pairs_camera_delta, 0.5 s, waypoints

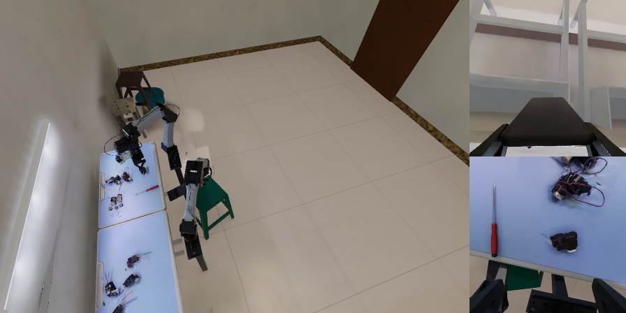R -609 35 1435, -14 68 72, -56 -65 51, 92. L -330 211 1574, -71 62 33, 42 76 -50, 77. Camera 1466, 0 -62 -79

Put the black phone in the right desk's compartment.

R: position x=+0 y=+0 z=+0 rotation rx=+0.0 ry=+0.0 rz=-0.1 grip=+1 | L: position x=-158 y=+83 z=+17 rotation rx=-9.8 ry=-4.9 rz=+11.3 grip=-41
